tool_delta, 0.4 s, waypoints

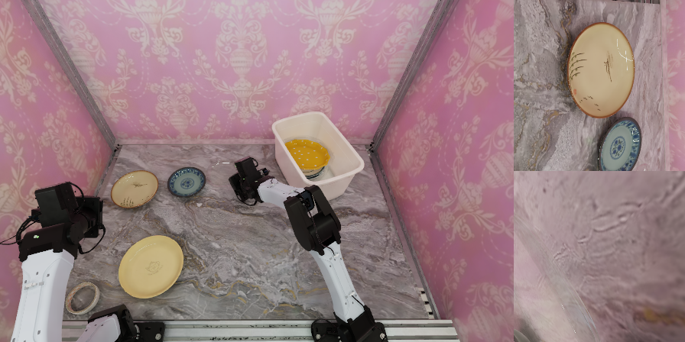R -81 864 619, -44 71 55, 44 70 -56, 5. L -439 654 386, -22 68 69, 8 -70 71, 29. Camera 883, 0 78 62, 100 0 0

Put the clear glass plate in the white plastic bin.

R521427408504512505495 L500500500500500500501
